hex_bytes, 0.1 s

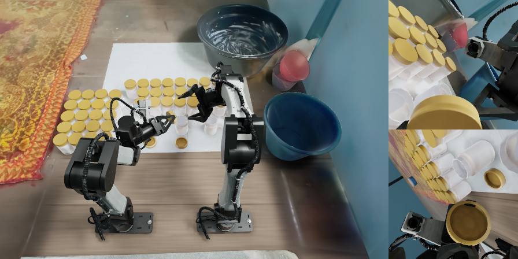R -15 686 558, -84 53 8, 43 76 -49, 86. L -79 729 536, 77 7 63, 44 -78 -45, 54. Camera 891, 2 83 55, 100 -3 0

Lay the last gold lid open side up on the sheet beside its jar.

7E081E8187D67E184C140800800800800800800DA7
